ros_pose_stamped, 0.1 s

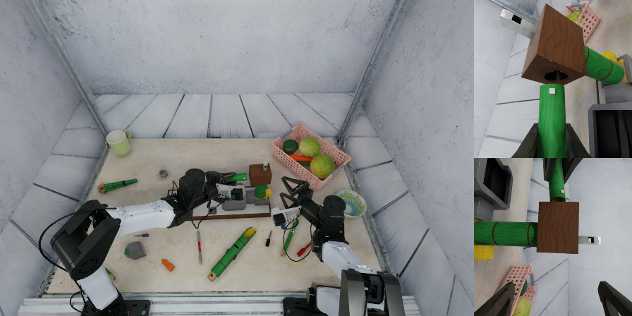R 325 -223 196, 79 60 -8, 6 4 100, 82. L 376 -53 186, 65 -72 -26, -49 -12 -86, 25. Camera -127 -64 881, 65 0 -76, -1 -100 0
right_pose: {position: {x: 0.3248, y: -0.2233, z: 0.1958}, orientation: {x: 0.327, y: 0.657, z: 0.609, w: 0.300}}
right_gripper: {position: 0.0825}
left_pose: {position: {x: 0.3760, y: -0.0526, z: 0.1857}, orientation: {x: -0.447, y: 0.657, z: -0.601, w: 0.083}}
left_gripper: {position: 0.0253}

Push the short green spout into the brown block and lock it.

right_pose: {position: {x: 0.3249, y: -0.2233, z: 0.1959}, orientation: {x: 0.326, y: 0.657, z: 0.609, w: 0.301}}
right_gripper: {position: 0.0824}
left_pose: {position: {x: 0.3782, y: -0.0488, z: 0.1750}, orientation: {x: -0.459, y: 0.662, z: -0.586, w: 0.086}}
left_gripper: {position: 0.0003}
